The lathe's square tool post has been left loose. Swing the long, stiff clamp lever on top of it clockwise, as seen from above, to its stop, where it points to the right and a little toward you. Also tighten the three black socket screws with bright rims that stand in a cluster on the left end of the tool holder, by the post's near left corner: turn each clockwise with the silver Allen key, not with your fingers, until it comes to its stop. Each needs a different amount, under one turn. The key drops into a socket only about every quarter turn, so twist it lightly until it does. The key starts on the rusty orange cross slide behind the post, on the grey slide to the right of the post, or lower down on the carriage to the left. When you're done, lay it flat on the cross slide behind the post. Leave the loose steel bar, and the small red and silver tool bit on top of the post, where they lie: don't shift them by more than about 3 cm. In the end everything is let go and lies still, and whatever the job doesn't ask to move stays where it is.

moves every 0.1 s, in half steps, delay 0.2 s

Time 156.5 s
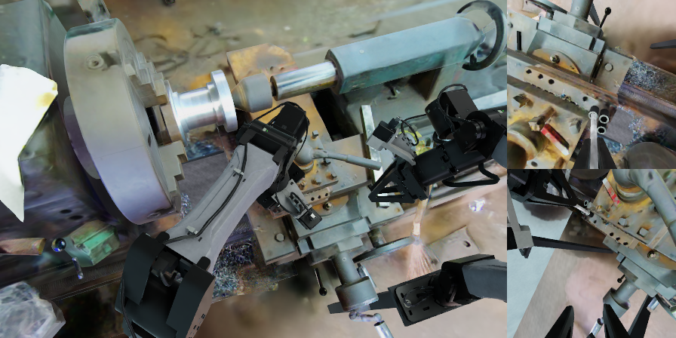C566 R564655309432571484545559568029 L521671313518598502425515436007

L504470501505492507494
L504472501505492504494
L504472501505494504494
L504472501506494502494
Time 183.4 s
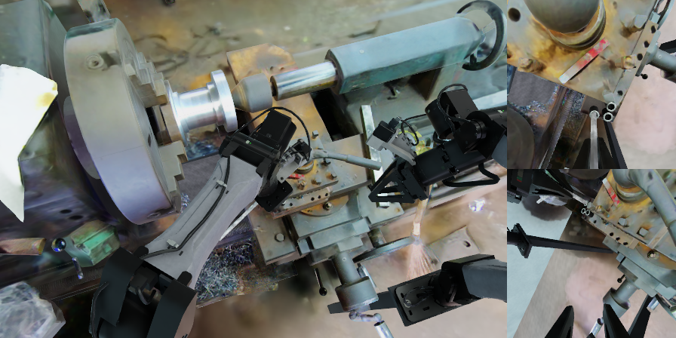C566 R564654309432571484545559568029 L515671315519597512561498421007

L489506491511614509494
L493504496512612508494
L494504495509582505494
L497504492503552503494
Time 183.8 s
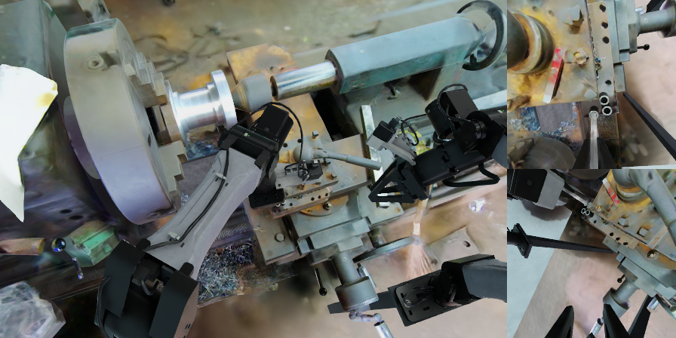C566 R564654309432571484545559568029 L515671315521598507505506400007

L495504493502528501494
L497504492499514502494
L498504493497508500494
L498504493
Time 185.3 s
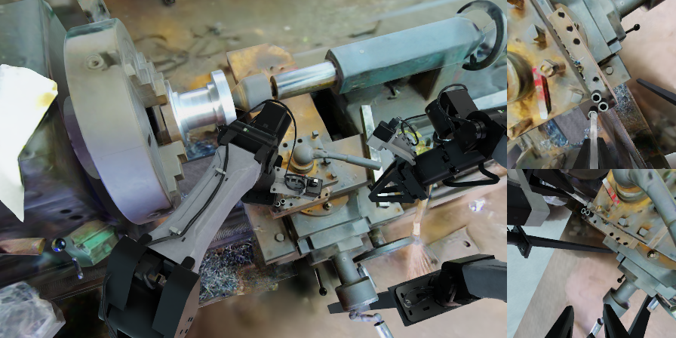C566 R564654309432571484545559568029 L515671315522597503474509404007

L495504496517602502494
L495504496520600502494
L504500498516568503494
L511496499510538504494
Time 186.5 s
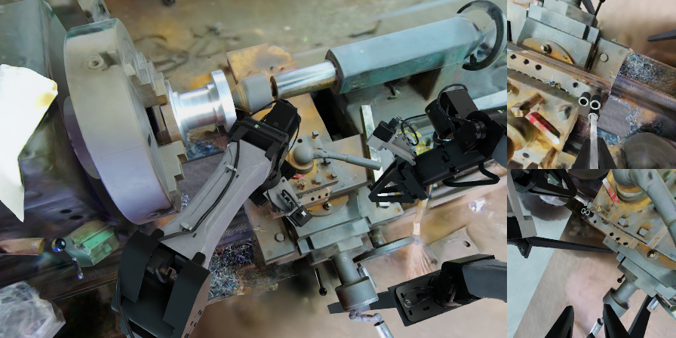C566 R564654309432571484545559568029 L516671315514599504424513437007

L506464500509494505494
L506464500509494502494
L506464500509496502494
L506464500509496502494
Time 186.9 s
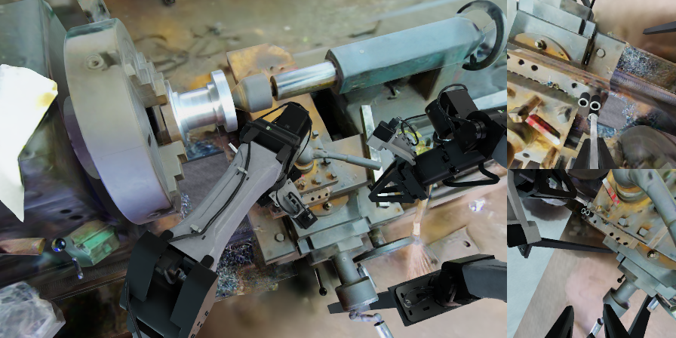C566 R564654309432571484545559568029 L516671315508600505423510436007

L506464500509496502494
L506464500509496502494
L506466500508496499494
L504470501507498498494
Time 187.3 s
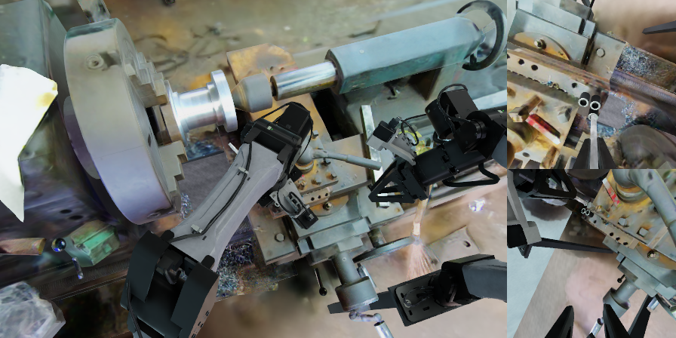C566 R564654309432571484545559568029 L516671315507600506424509436007

L504472501507498498494
L504472501507500498494
L504474501505500497494
L504476501505500497494
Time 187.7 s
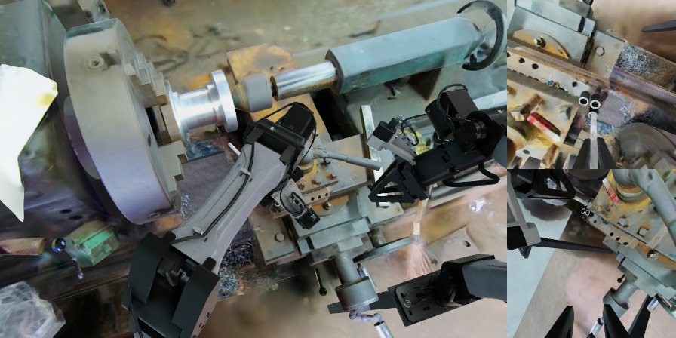C566 R564654309432571484545559568029 L517670315505600507424508435007

L504478501505500494494
L503480503505500494494
L503486503504500495494
L513496522509500492494
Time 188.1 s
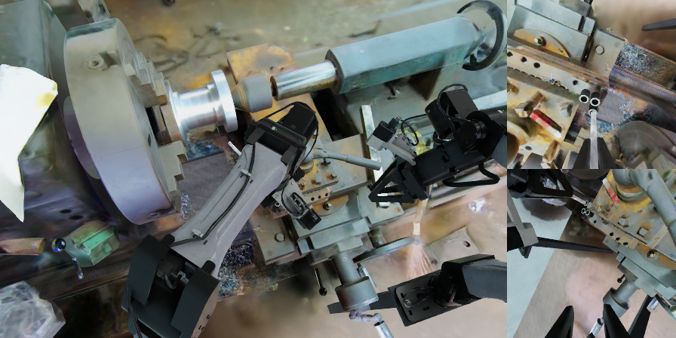C566 R564654309432571484545559568029 L516668312503600505424505435007

L517506536514500491494
L518508540514500491494
L500500500500500500494
hold
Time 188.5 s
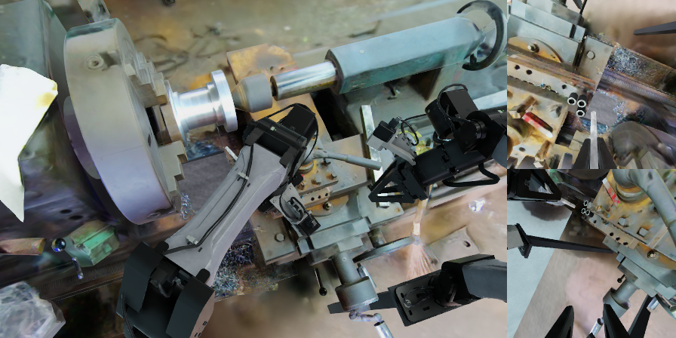C566 R564654309432571484545559568029 L515666310503600503424504435007

hold
L503500505
L505500510
L505500510
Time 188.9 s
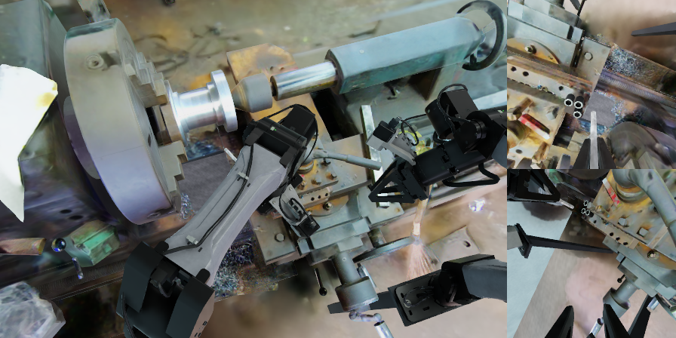C566 R564654309432571484545559568029 L514666309502600501424502435007

L506488511505458497494
L508476512508418497494
L507470514510384495494
L508462515512366495494
L505464515514356493494
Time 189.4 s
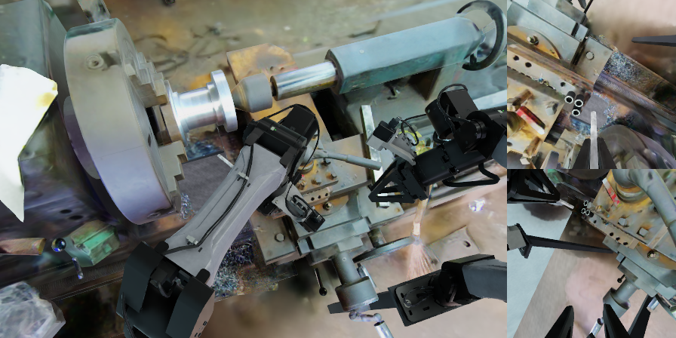C566 R564654309432571484545559568029 L515665309503600502445503417007

L504464517517352493494
L500468518518350492494
L500474521519348490494
L500480524521348489494
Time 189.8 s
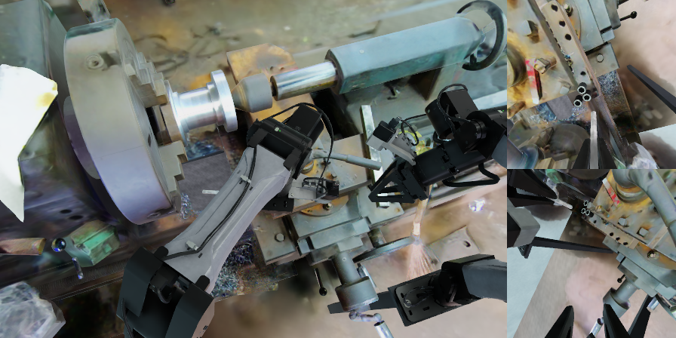C566 R564654309432571484545559568029 L516663309503600505501505400007

L500488527522348487494
L502492528522348484494
L502494531524348481494
L504492532527348478494
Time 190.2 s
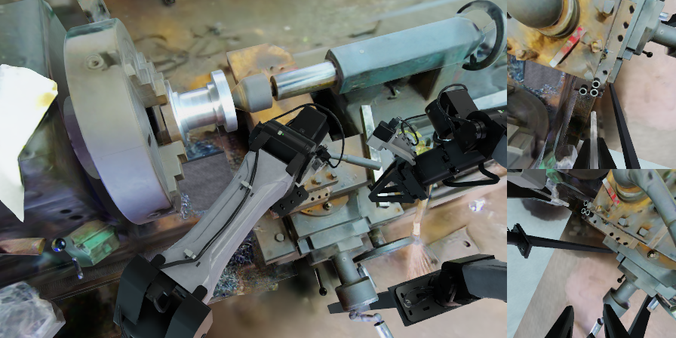C566 R564654309432571484545559568029 L516661309500600509567506426007

L505490534528348477494
L507488535530348475494
L505486537531348474494
L502492537531350471494
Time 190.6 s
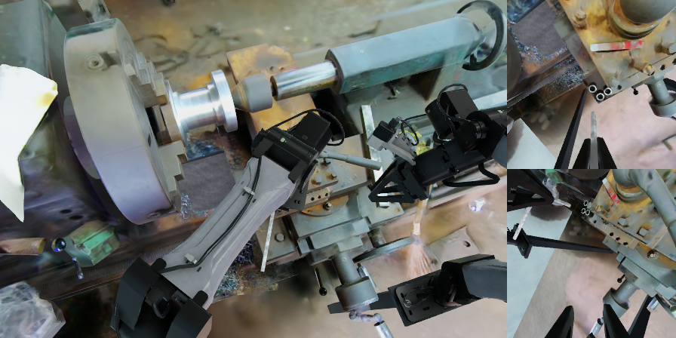C566 R564654309432571484545559568029 L517662309498599514600502498007

L502496537532350470494
L502498537533350465494
L504498538534350464494
L504494538531390474494
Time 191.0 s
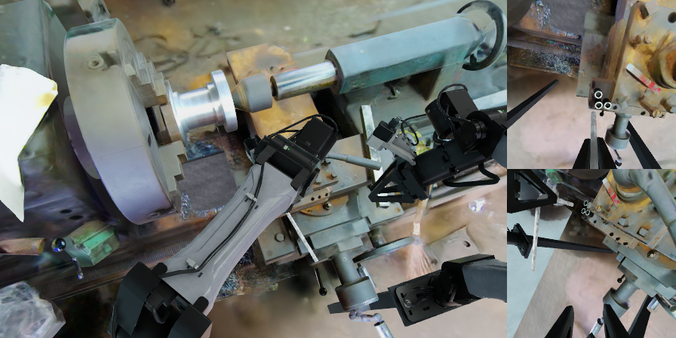C566 R564654309432571484545559568029 L517664310497598519577490563007

L504488538527430484494
L501484535524462491494
L499486531521480497494
L499486528518488500494
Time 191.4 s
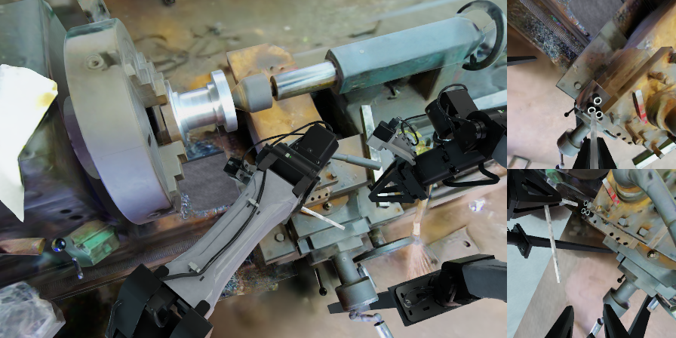C566 R564654309432571484545559568029 L518665310497597522543481588007

L499486526517492502494
L499488523514496502494
L500490516511498502494
L498494509507500501494
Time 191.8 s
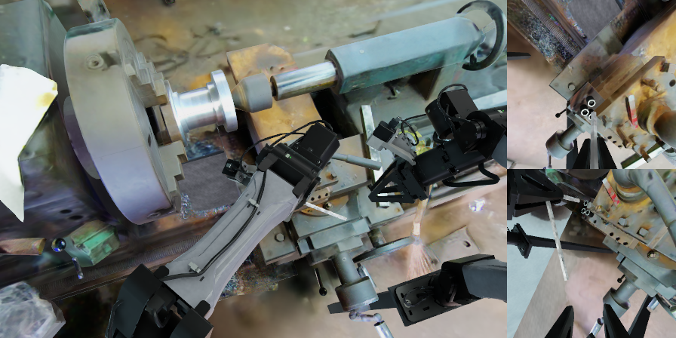C566 R564654309432571484545559568029 L518664313496596527537477590007

hold
hold
hold
hold
